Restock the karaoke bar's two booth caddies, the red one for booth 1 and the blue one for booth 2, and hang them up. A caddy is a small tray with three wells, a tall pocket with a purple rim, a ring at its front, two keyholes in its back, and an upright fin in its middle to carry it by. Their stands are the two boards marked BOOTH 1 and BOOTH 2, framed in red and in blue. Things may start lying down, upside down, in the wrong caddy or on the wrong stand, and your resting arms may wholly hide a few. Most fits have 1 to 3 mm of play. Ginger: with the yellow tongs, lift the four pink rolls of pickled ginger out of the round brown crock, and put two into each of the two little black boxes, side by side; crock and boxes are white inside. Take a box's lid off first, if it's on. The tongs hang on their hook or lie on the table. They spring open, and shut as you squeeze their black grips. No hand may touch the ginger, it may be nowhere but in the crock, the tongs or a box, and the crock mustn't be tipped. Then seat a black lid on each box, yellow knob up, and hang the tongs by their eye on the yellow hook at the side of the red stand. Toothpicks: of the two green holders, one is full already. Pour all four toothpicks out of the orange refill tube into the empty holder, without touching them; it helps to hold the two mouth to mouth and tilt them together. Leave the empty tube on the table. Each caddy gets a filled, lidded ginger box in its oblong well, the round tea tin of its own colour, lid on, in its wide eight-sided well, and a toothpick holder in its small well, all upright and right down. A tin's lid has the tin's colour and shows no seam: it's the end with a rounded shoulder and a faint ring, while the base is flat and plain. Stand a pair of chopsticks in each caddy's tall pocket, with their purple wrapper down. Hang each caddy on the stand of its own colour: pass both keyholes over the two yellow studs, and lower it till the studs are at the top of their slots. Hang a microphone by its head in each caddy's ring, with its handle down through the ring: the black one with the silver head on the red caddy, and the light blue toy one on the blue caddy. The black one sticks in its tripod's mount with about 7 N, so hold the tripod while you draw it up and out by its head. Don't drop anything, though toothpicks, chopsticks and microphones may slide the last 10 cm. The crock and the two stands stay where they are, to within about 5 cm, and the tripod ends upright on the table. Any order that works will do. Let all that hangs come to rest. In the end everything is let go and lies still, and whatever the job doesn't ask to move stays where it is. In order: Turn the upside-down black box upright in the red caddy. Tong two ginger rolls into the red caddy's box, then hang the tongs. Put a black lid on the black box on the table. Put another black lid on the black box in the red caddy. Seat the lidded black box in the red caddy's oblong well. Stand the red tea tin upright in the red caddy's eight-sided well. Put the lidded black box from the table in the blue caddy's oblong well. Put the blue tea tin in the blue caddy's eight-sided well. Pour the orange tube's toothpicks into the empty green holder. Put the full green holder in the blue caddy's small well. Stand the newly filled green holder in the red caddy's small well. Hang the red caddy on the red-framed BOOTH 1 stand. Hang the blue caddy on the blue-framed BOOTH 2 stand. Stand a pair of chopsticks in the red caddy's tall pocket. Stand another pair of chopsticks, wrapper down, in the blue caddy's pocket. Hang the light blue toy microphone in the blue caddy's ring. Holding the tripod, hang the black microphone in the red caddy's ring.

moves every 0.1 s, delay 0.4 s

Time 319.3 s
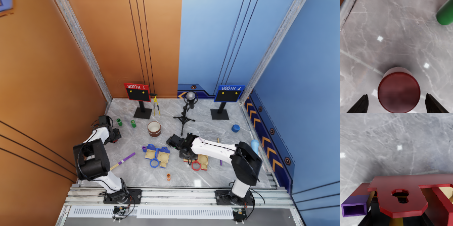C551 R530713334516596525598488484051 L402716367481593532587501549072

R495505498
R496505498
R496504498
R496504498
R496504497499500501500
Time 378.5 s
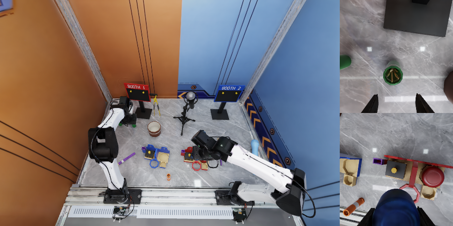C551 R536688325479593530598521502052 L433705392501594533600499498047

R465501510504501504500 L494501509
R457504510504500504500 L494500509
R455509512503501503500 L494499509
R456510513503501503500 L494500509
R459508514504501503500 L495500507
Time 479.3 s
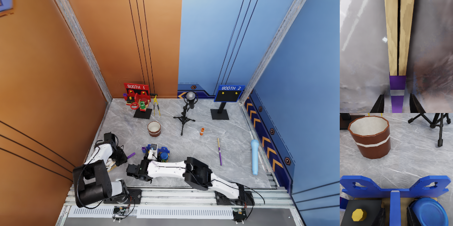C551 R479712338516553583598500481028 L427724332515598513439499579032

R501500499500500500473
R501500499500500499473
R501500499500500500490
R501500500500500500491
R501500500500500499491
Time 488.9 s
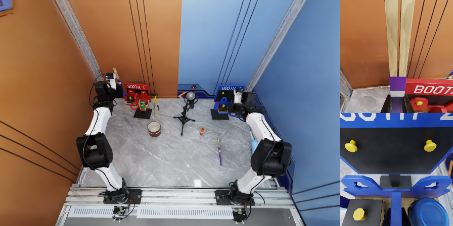C551 R601674405501561579600502498010 L421647424513525596599497487014

R501498502 L501491504507501502500
R501502501 L501491503506501502500
R501505499 L501493503505501502500
R500506499 L501495502503501501500
R500506499 L501497501
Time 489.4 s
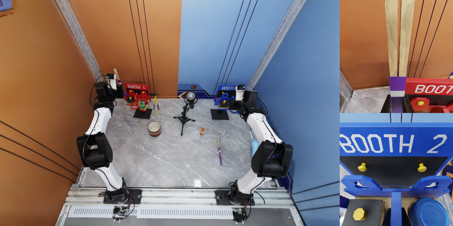C551 R601667407501553585600501498010 L421648425513523596599498487014

R500506499
R500506499
R500506499
R500505499
R500504499
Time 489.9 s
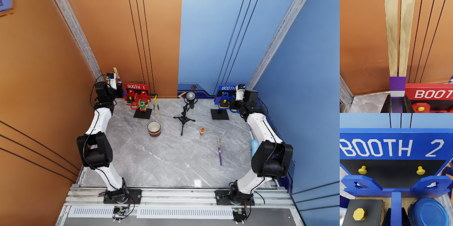C551 R601666407501552585600501498010 L422646426514519597599500486014

R500503499
R500502499
hold
hold
hold
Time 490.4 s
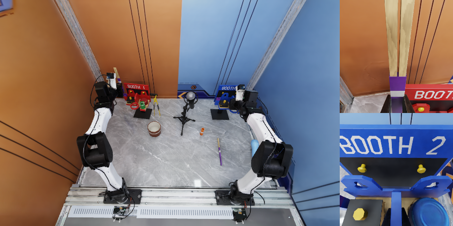C551 R601667407501553585600501498010 L422645426514519597599500486014

R498501502
R497501505
R496501506
R496500508
R496500511
R495500511
R495500510
R496501508
R497500507
R497500507
R497501507
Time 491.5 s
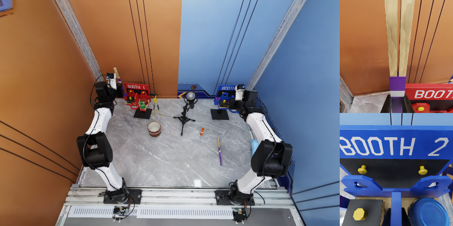C551 R601667408501553585600501499010 L422646426514519597599500486014

R497501505
R498502503
hold
hold
hold
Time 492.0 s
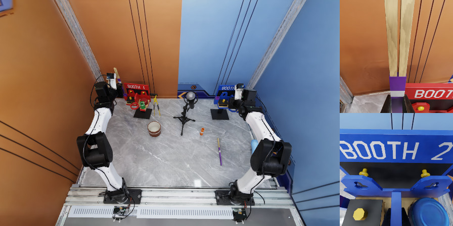C551 R600667410501552585600500499010 L422646426514519597599500486014

hold
R500500502
R499499505500501501491
R499499507
R499500507
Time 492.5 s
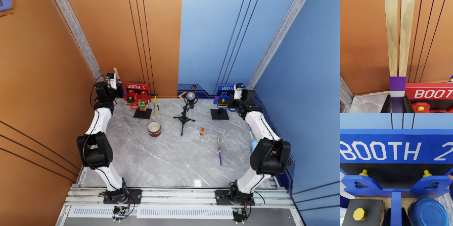C551 R600667410501553585600501498010 L422646426514519597599500486014

R499501505
R500501504
R500501504
R500500505
R500500505
R499500505
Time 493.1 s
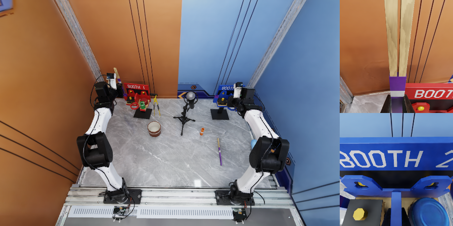C551 R600667413501553585600502497010 L422646426514519597599500486014

R499500503
hold
hold
hold
hold
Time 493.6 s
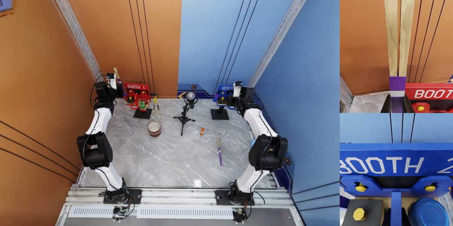C551 R600667415501553585600502497010 L422646426514519597599500486014

R500501501
R501502502
R501504502
R501506501
R501507501
R501508500
R501511500
R501514499
R501513499
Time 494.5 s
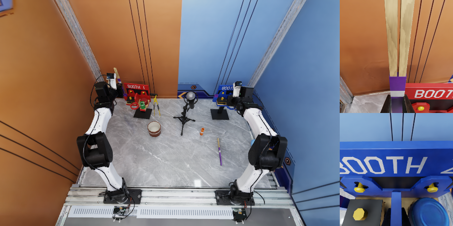C551 R600668415501553584600502497010 L422646426514519597599500486014

R501510499
R501506500
R501505500
R501506499
R501507499
R501505499
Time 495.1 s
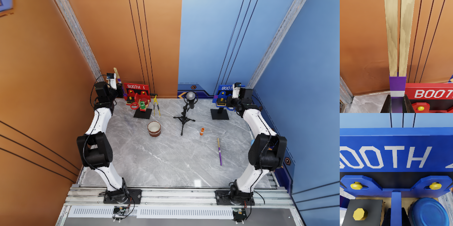C551 R600670415501554584600502497010 L422646426514519597599500486014

R501504498
R501504498
R500504498
R500504497
R500503497
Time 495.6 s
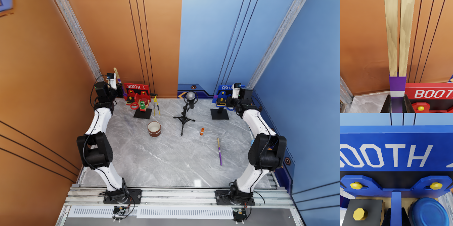C551 R600671415501552585600502498010 L422646426514519597599500486014

R500503497
R500504497
R500503497
R500503497
R499503498
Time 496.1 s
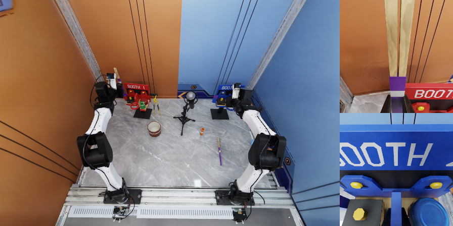C551 R600671416501551586600501498010 L422646426514519597599500486014

R499503498498500500516
R500503498498500500516
R500503498498500500514
R500502498
hold
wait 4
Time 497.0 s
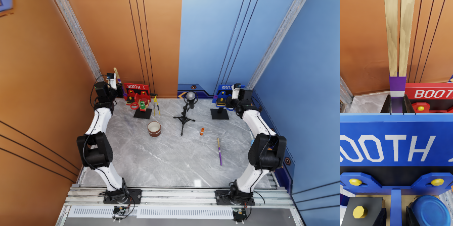C551 R600672415501553585600502498025 L422646426514519597599500486014

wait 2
R501494491499500500500 L501501501
R501490482498500500500 L501502501501500500500
R500488472496500500500 L501504501
R500488466494500500500 L501505501
R500494463487501500500 L501503501
R500502461481501500500 L501502502
R498505457477502500513 L501502502
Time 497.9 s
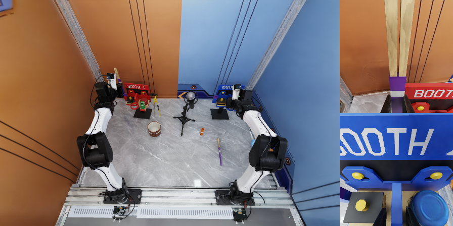C551 R599671412501555584600502497025 L422647426514520597599500485014

R496501453476502500513 L500502502
R497498463482502500507
R495500461484502500500 L500500502
R491506458483501500500 L500500502
R490507460484501500500 L500501502
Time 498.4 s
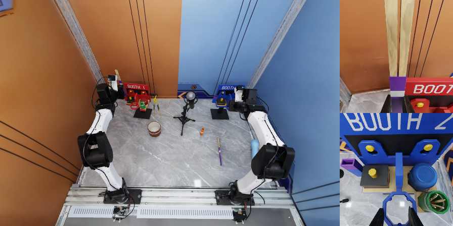C551 R598668398501567574600502496034 L423649425515520597599500485014

R489509458484502500500 L500501502
R489512457484502500500 L499501502
R490514458485502501500 L499502502
R489521456484502501500 L499503502
R489525456483503501500 L499503502
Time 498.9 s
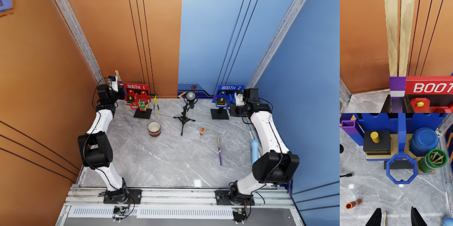C551 R596668384502581559600501495038 L423650425515519597599500485014

R489525458483503501500 L499503502
R489526459483503501500 L499504502
R490527459483503501500 L499505502
R489528459483502501500 L499506502
R489529461482502501500 L500508502
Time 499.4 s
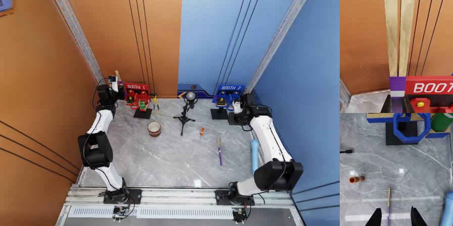C551 R591673368502589545600501494038 L423650425515519597599500485014

R489531462482502501500 L499510502
R490531465483502501500 L499511502
R491534466482502501500 L500510502
R492535469482501501500 L500510502
R492533473484501501500 L500509502
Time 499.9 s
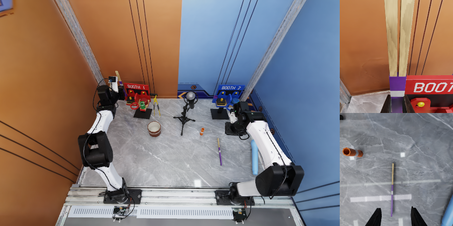C551 R586683354500596528600502492038 L423651425515517597599501485014

R493536474482501501500 L500509502
R493539477481501501500 L500509502
R494531483485501501500 L500509502
R494529485486501502500 L500508502
R495525487488501502500 L500507501
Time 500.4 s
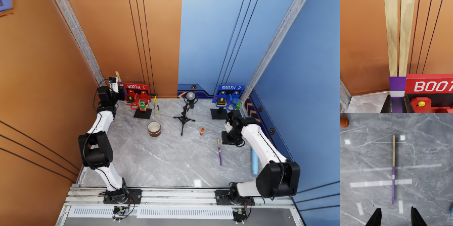C551 R584695343500600510600501491038 L423651425515517598599501485014

R495522488489500502500 L500504501
R496522488488501502500
R497519489489501502500
R497518489490501502500
R498516489490501502500
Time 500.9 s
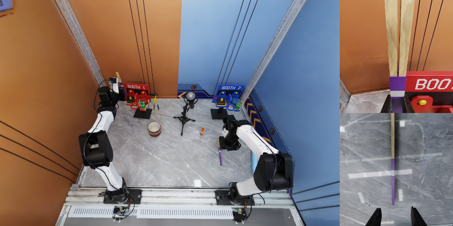C551 R583705339500600496600499490038 L423653426515518597599500485014

R497514489491501502500
R497513491491501501500
R497513489491500501500
R498513488491501501500
R499513487490501501500
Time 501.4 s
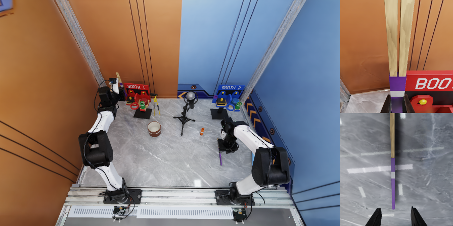C551 R582711337499599489600500490038 L423654426515518597599500485014

R498510488491501501500
R498508490492501501500
R498505490493501501500
R498505490493501501500
R498505490493501501500
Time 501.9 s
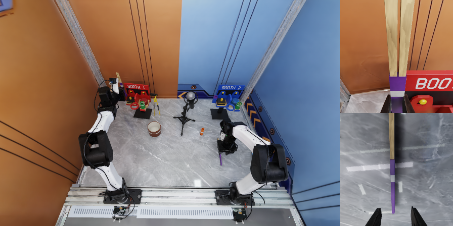C551 R582714336499599486599499490038 L423654426515518597599500485014

R498505490493501501500
R498504490494501501500
R499501492495500501500
R499500493497500501500
R500500496
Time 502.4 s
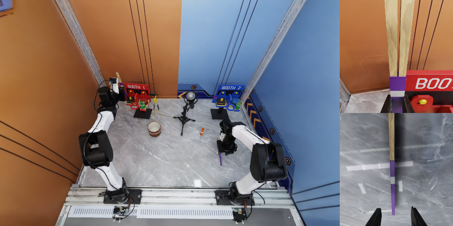C551 R582715336499599485599499490038 L423654426515518597599500485014

hold
hold
hold
hold
L500502500501500500500
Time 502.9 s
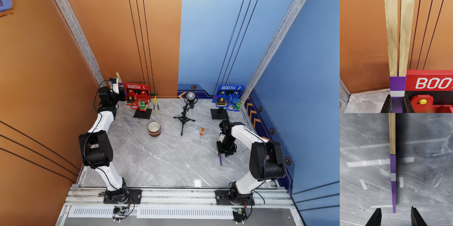C551 R582716334498598480599500489038 L423654426515518597599500485014

L499506501503500500500
L499513501
L499518501
L499516500
L499511500502499501500
L499506499
L499506499
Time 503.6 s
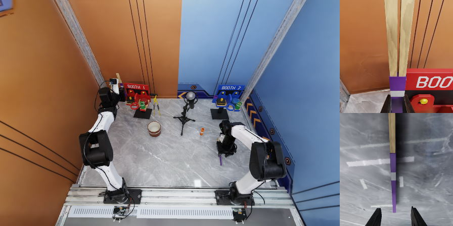C551 R582716334498598480599500489038 L423656426515518597599500485014

L499506499
L499508500501500500500
L499509500
L500510499500500500500
L500508498
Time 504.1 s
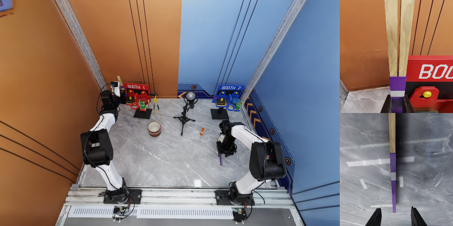C551 R582716334498598480599500489038 L423661426514518597599500485014

L499505498
L499504499
L499503499
L499503499
L499503499501500501514
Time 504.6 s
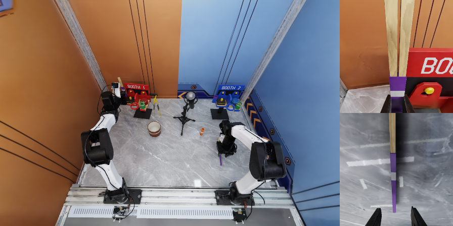C551 R582716334498598480599500489038 L423663426514519597599499486014

L499502499501500501514
L499501499501500501509
hold
hold
hold
hold
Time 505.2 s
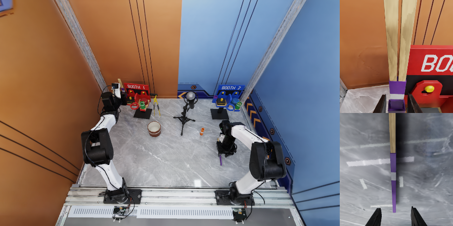C551 R582716334498598480599500489038 L423664426514519597599499486027

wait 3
R501504509
R502508519
R502512526
R502512531
R502510525
R503509519
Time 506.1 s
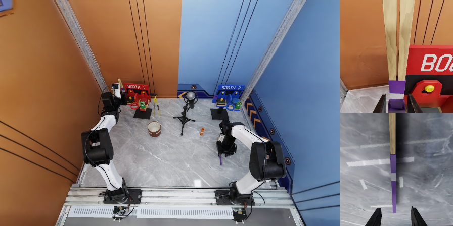C551 R582716334498598480599500489038 L423664426514518597599500486027

R503508513
R503507511
R503505509
R504504508
R506502506
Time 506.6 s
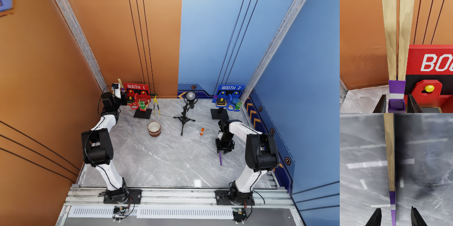C551 R583721341497598479599500489038 L423664426514518597599500486027

R507501504500499499500
R507500503
R507498502
R506497502
R506496502
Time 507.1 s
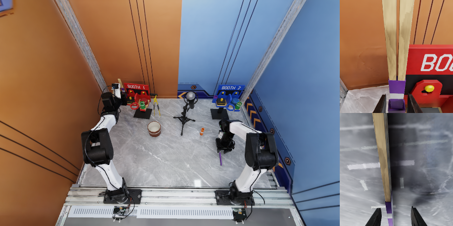C551 R584722343497598480599501489038 L423664426514518597599500486027

R507495501
R507494501
R507492501499500498500
R507491502
R504490500
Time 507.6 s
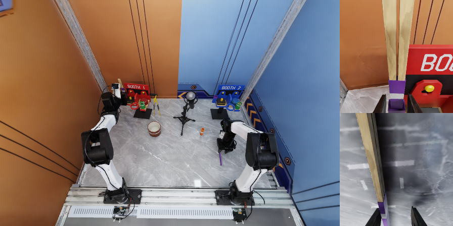C551 R585722343496598480599502489038 L423664426514518597599500486027

R502490498
R499489497
R497488496
R496489495
R494491494
